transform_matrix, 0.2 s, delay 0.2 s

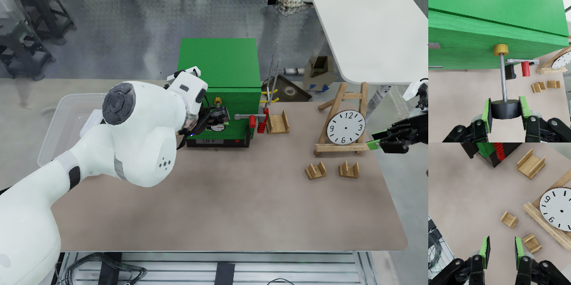R 412 -419 262, 29 51 -81, 75 -65 -14, 39. L 447 2 289, 48 -44 -76, 0 -87 50, 42. Camera 1 -1 867, 56 1 -83, 1 -100 -1
right matrix: 0.596 0.748 0.292 0.412 0.564 -0.649 0.512 -0.419 0.572 -0.140 -0.808 0.262; gripper: 0.039
left matrix: 0.875 -0.002 0.483 0.447 0.240 -0.866 -0.438 0.002 0.419 0.500 -0.758 0.289; gripper: 0.042

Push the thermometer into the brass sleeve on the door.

right matrix: 0.596 0.748 0.292 0.412 0.563 -0.649 0.512 -0.419 0.572 -0.140 -0.808 0.262; gripper: 0.040
left matrix: 0.875 -0.002 0.484 0.462 0.239 -0.868 -0.435 0.001 0.421 0.496 -0.759 0.290; gripper: 0.003
